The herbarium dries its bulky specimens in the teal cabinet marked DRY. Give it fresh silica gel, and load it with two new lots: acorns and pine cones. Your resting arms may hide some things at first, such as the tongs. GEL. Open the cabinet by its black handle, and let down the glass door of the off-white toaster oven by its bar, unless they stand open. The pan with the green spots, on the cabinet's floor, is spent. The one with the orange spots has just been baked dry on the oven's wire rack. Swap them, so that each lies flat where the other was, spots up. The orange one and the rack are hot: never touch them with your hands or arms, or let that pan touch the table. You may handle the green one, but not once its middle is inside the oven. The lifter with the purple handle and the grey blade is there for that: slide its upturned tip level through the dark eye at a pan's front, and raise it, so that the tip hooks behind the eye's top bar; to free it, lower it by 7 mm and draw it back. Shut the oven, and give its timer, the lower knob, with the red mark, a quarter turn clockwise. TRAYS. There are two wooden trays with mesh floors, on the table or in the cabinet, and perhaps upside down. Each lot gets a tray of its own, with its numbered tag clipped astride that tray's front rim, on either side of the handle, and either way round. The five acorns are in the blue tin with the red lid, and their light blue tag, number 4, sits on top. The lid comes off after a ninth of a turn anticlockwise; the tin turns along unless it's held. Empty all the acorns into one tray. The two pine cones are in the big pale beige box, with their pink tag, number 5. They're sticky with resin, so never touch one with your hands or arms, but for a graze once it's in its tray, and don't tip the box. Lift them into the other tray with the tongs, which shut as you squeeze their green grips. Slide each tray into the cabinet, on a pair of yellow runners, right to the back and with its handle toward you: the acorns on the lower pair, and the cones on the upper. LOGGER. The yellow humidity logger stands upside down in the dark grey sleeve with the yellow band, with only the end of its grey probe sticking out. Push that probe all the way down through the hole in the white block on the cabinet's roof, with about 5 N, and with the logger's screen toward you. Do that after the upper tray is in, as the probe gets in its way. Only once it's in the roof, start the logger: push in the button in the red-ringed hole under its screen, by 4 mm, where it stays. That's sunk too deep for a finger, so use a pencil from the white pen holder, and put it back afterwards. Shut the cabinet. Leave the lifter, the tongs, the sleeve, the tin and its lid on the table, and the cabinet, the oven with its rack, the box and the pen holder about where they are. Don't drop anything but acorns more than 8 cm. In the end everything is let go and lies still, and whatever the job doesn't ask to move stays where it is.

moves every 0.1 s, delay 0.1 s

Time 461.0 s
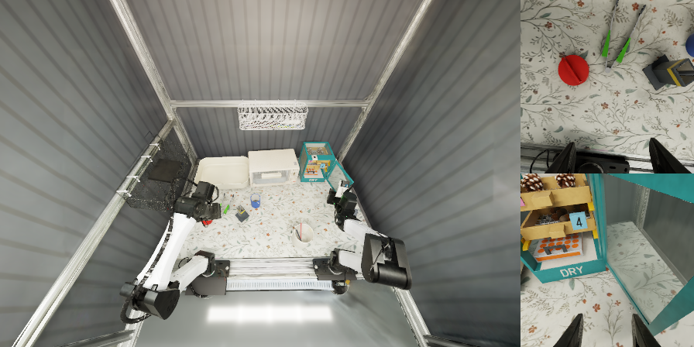C550 R608684370520539590597505477043 L439668330495594533599500513061

R517531456482509506500
R517531456482509506500
R515533455482508506500
R513534455482506506500
R512534456483506506500
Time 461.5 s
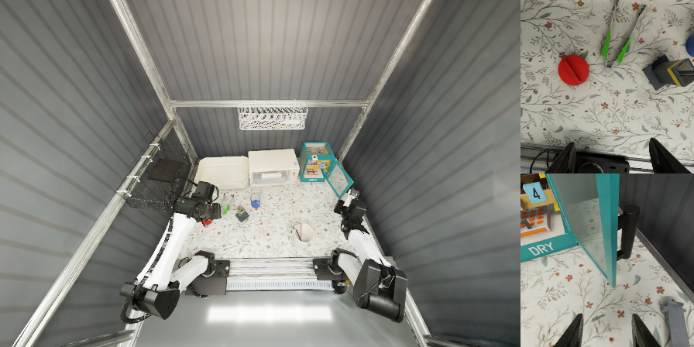C550 R618689352531552579592505461043 L439668330495594533599500513061

R511533456483505506500
R509533458483504507500
R507531460484503507500
R501527471487501506500
R498524476489499506500
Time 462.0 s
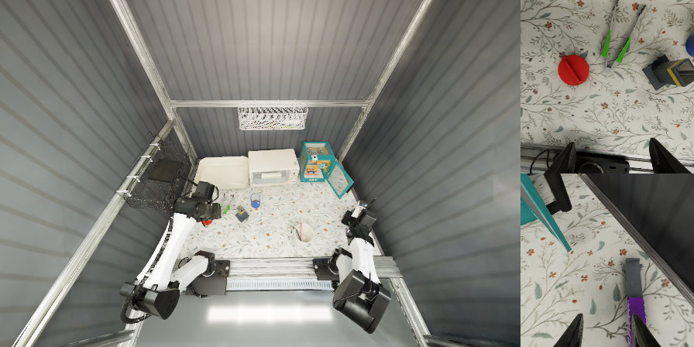C550 R625695337538564567586503449043 L439668330495594533599500513061

R498521479490499505500
R500518480491500505500
R498516482492499504500
R497515486493498504500
R496514488494498504500
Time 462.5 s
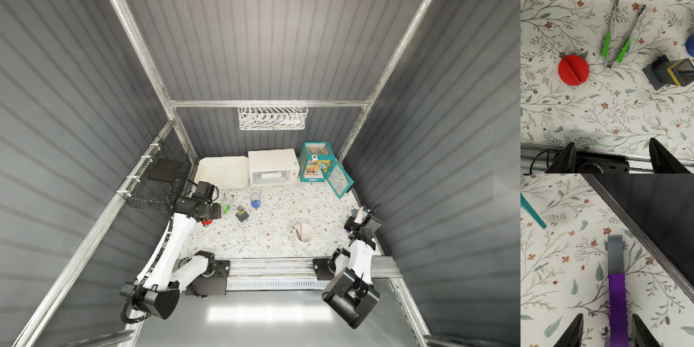C550 R627699331538569562585501447043 L439668330495594533599500513061

R496513490494499504500
R496512490495499504500
R497512490495499504500
R497511490495499504500
R495510494496498504500
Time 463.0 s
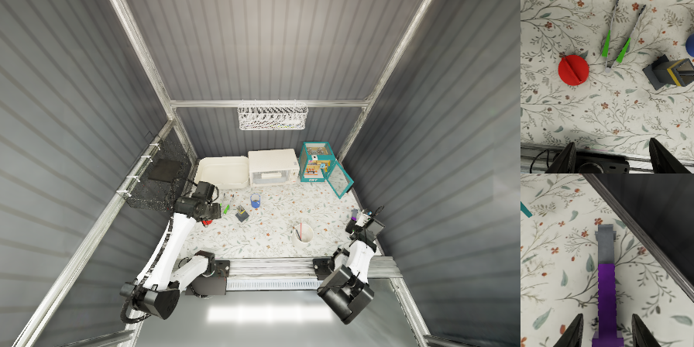C550 R629700327539571559584500445043 L439668330495594533599500513061

R494509497497498504500
R494508498497498504500
R494508498498498504500
R494507498498498504500
R494507498498498504500
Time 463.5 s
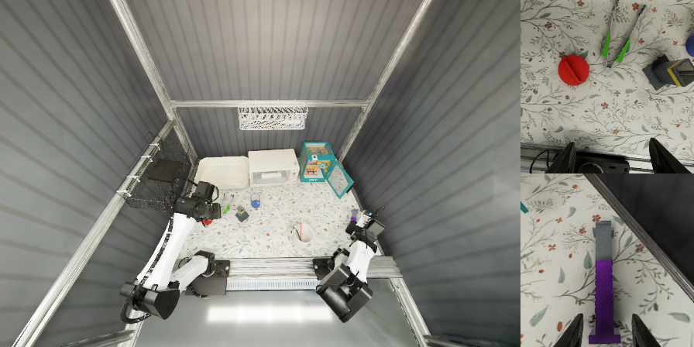C550 R629701326538572558584500446043 L439668330495594533599500513061

R495506499498499503500
R496504499
R498503499
hold
hold
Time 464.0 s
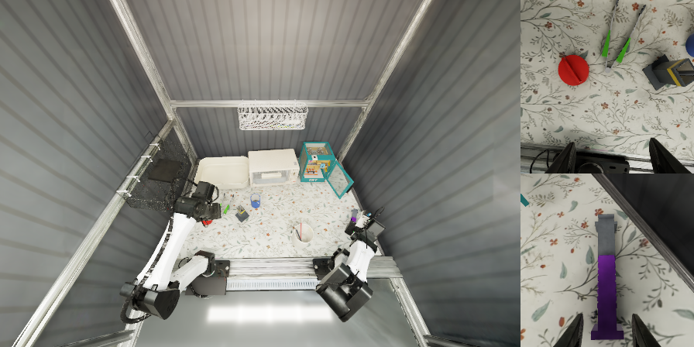C550 R628702326536574557584501446043 L439668330495594533599500513061

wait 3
R503508507
R506514511
R509515514
R514507515502501496500
R516500516504501494500
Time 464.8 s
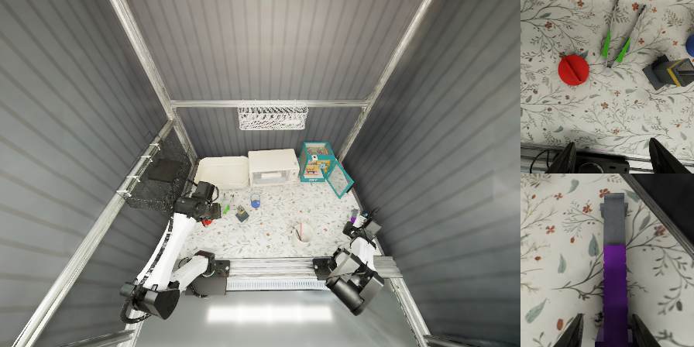C550 R627709327531578555585503448043 L439668330495594533599500513061

R513500514504501495500
R512499512504501495500
R511496510504502495500
R511496509504502495500
R510498509503502496500
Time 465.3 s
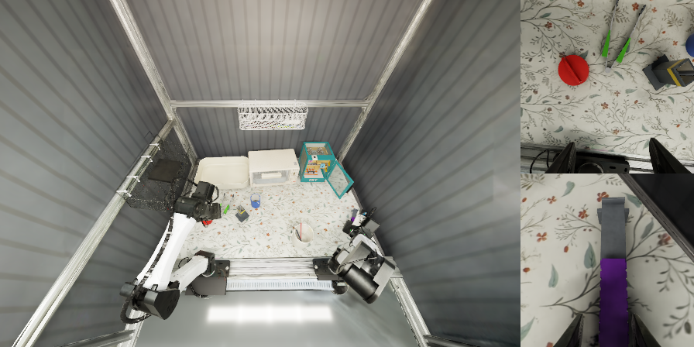C550 R629712331532577556586502448043 L439668330495594533599500513061

R510500509502502497500
R508499508502501497500
R508495507503501496500
R508493506503501496500
R507494504502502496500
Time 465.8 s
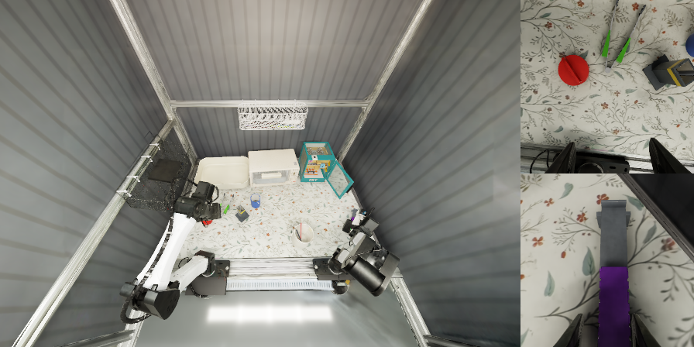C550 R630713333532576557586502448043 L439668330495594533599500513061

R505496503502502497500
R505496502501502497500
R504497501
R503498501
R502498501
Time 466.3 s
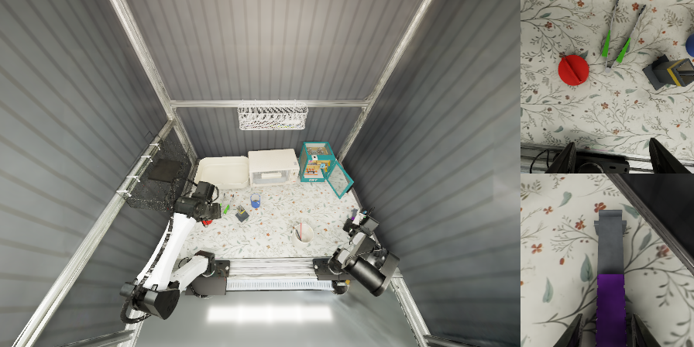C550 R631713333534575557585501447043 L439668330495594533599500513061

hold
hold
hold
R500499501500499500460
R500499501500499500460
